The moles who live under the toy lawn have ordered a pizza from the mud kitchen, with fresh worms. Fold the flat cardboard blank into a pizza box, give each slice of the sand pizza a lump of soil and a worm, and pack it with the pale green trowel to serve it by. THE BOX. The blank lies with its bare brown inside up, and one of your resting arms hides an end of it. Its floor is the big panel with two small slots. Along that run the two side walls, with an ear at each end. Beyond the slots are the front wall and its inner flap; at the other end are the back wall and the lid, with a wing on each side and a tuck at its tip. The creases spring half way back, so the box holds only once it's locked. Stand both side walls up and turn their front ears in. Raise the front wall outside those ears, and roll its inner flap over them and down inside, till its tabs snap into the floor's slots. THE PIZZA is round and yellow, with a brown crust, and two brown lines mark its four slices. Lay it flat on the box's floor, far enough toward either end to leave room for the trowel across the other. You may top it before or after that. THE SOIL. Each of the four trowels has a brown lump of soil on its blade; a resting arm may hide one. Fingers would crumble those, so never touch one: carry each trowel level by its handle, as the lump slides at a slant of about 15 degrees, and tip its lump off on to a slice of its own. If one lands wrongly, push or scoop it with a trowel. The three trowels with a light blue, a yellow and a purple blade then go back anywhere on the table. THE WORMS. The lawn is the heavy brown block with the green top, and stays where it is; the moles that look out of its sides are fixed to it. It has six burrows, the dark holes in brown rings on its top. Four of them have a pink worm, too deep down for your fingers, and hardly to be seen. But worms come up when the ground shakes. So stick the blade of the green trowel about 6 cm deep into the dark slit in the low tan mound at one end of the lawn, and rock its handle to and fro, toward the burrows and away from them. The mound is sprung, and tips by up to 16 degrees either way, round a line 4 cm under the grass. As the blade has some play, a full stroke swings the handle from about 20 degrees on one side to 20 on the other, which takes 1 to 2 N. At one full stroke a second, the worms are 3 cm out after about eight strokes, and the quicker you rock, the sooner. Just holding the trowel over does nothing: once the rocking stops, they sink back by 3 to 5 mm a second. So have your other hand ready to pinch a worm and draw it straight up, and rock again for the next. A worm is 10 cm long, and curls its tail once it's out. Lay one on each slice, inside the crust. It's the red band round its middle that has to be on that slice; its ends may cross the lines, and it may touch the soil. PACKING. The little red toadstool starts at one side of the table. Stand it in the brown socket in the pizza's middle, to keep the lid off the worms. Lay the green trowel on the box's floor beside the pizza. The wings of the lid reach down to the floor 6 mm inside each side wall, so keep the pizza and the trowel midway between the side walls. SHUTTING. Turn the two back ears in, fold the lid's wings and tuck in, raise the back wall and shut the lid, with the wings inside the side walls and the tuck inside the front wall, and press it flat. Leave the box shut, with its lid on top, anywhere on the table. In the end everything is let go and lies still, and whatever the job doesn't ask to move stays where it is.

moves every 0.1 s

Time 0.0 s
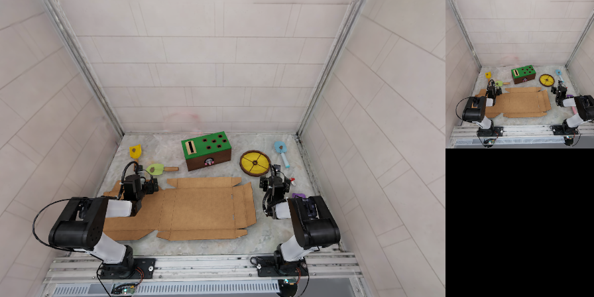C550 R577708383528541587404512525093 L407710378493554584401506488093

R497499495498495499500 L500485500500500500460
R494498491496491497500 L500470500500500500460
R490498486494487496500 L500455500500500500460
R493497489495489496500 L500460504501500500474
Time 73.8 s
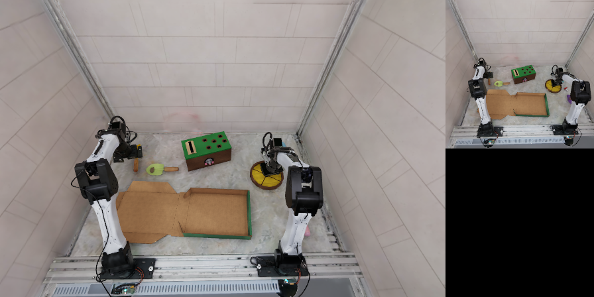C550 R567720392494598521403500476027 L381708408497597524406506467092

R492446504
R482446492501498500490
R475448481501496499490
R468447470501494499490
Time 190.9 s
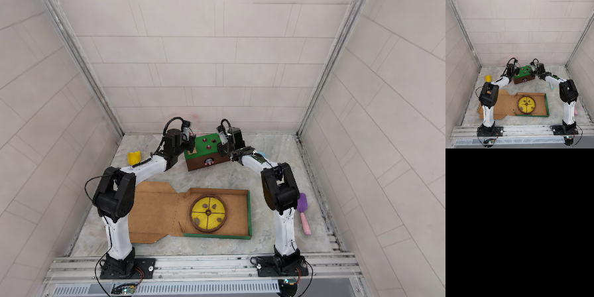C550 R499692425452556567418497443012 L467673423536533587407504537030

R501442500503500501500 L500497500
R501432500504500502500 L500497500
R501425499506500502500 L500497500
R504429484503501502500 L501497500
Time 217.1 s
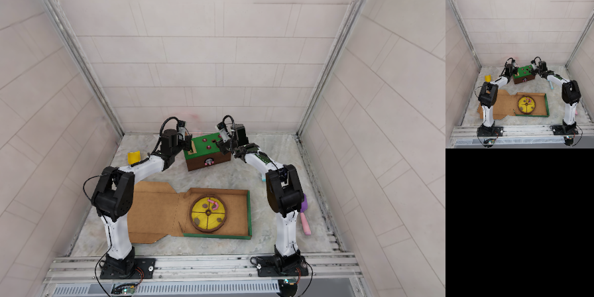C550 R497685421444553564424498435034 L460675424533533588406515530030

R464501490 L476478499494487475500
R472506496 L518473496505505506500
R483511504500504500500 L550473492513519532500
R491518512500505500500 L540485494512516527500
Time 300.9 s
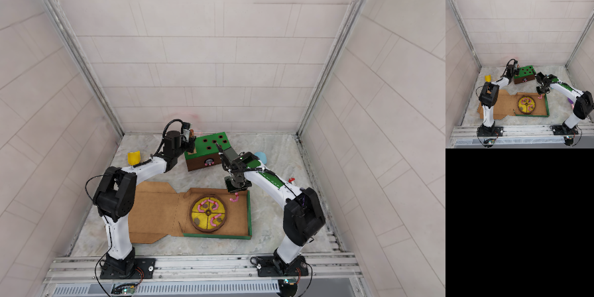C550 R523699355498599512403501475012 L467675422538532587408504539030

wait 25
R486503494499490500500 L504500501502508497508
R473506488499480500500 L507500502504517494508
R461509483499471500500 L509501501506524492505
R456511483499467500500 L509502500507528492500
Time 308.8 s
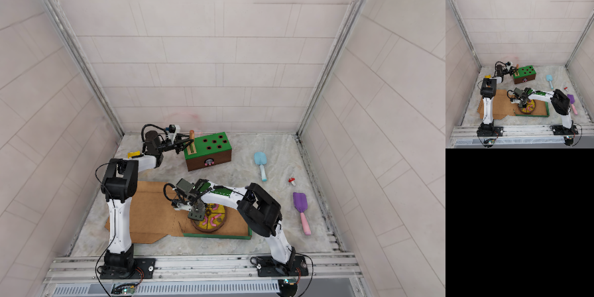C550 R474724335488599499482497402033 L466674416595498530470508595025

R505494504504501499500
R505494504504501498500 L500499500
R506494504504501498500 L500497500
R507479504504501498500 L500489500
R507463504504501498500 L500480500
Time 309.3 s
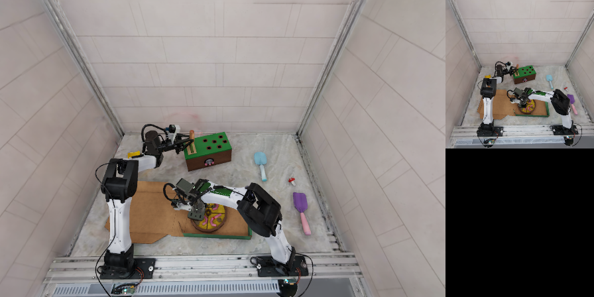C550 R474723335488599499482497402033 L466674416595498530470508595025

R506448504504501498500 L500468500
R506436504504501499500 L500456500
R517437504504503499500 L500442499
R529441504503506500500 L499429498504500499490
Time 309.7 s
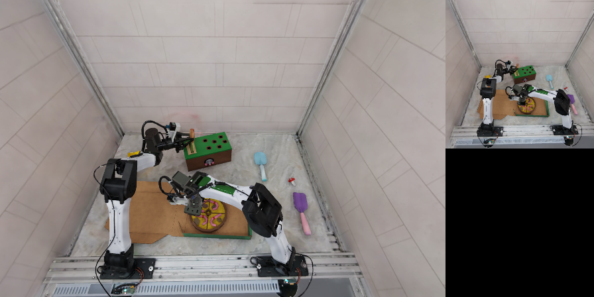C550 R472711336486599499482497402033 L466671417595500531469514594025

R554456509503513503500 L499419498507500499490
R572468516503520507500 L499415497508501499490
R586480521503525509500 L500420496507500499490
R582483525505526512500 L499426494504500500490
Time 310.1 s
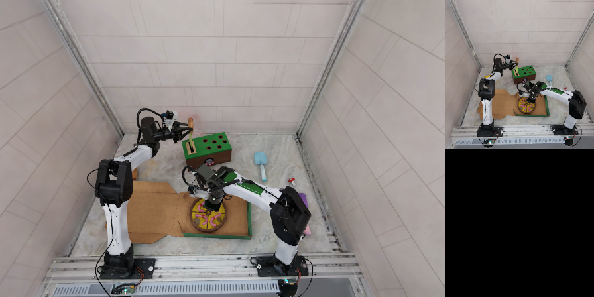C550 R495705339481598499463492407033 L467654418595499531470512595025

R573484526508525514500 L504438483494499499490
R571486526510524514500 L508445474485498499490
R571487525512523513500 L516455465477497499490
R572488525513522512500 L523466460472496500490
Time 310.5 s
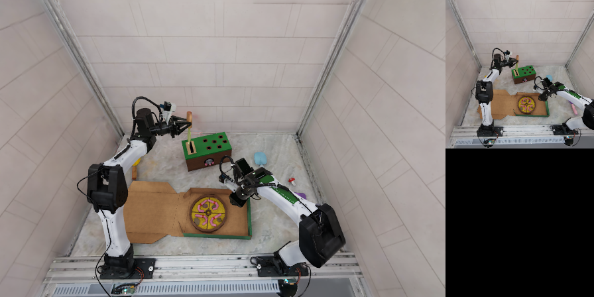C550 R520704347469595511438489422033 L468643413595504532468528591025

R573488524514520510500 L531483457468496501490
R573489523515519509500 L533497458465495503490
R573490522516518507500 L532507458464493506490
R573491520516518506500 L530510458464491508490
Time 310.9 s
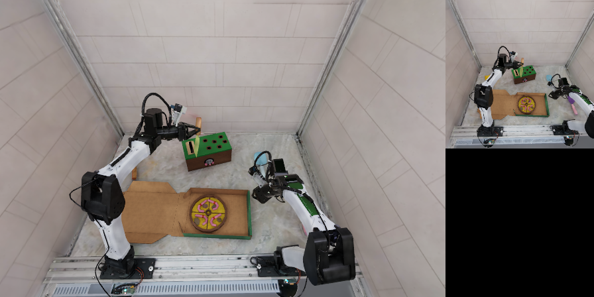C550 R546703355465589529420487441033 L480645402593519531464557574025

R573491520517517504500 L530512454466490511490
R573490520518517502500 L531512451468489513490
R572490520519517500500 L531514449471489516490
R572490521519517498500 L531514449473488517490
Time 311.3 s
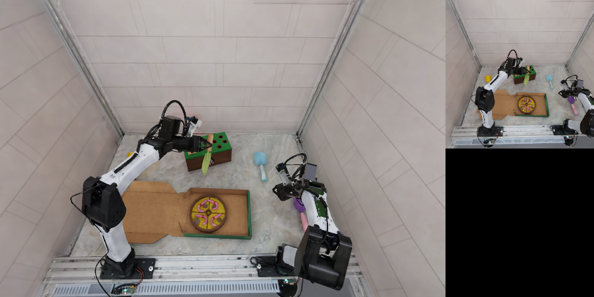C550 R571701362469581549409489461033 L493657388586544525449573546025

R573492521518517497500 L530514449476487520490
R575493522517518496500 L529515449479486521490
R564496520515515495500 L528521450481486524490
R553497519513512493500 L527531453483485526490
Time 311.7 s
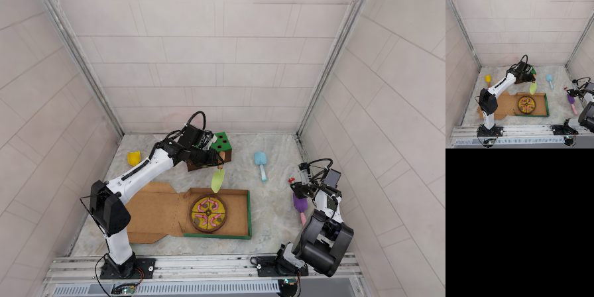C550 R594703367480574564403491479033 L506665371572567518431568524025

R532501517510507493500 L526542456485485529490
R518506514507505494500 L524549457487485532490
R509511510505503495500 L523550461491486532490
R506515508503503496500 L523548465496487531490
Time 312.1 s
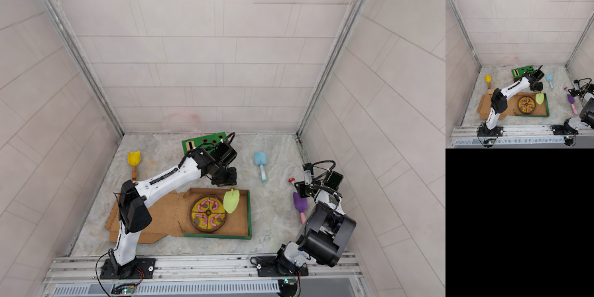C550 R599707371483571568402494482033 L519683355547588511412546508025

R504515509503503496500 L516544474499488527490
R504515510503503496500 L511539482501489523490
R506507507503503495500 L500529492503492515490
R508500505502503495500 L495520501504494509490
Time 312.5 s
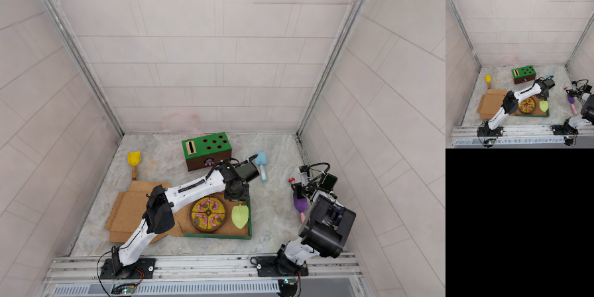C550 R598713373482570569402493481033 L525699347526596511404526502025

R508494503502503494500 L492514505504496504490
R507494501501503495500 L496514505504497501490
R507494500501503495500 L499507505504498500490
R507495500501503495500 L501495506505499498490
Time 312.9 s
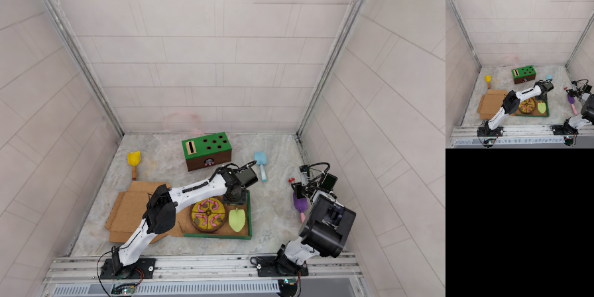C550 R599713374483570569402494481033 L522707347521597511402521499025

R507495500501503495500 L504486507505499497490
R506495499500503496500 L502486506505499497490
R506496499500503496500 L500487504504499498490
R506496498500503496500 L500487504504499499490
